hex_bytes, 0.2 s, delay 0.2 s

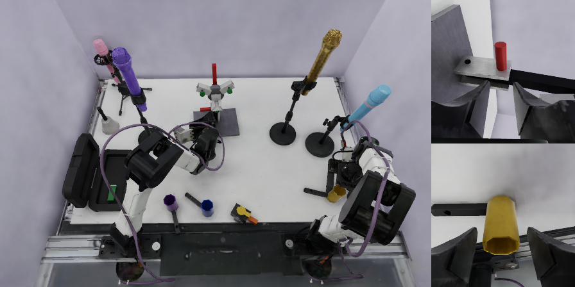R 423 893 331, 2 100 8, 97 0 -26, 70. L -37 850 629, -18 17 97, -2 -99 17, 35. Camera 948, -1 86 51, 100 1 0

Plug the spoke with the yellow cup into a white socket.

7FA8088087F67FF7FB3EF8008008008008008009BC
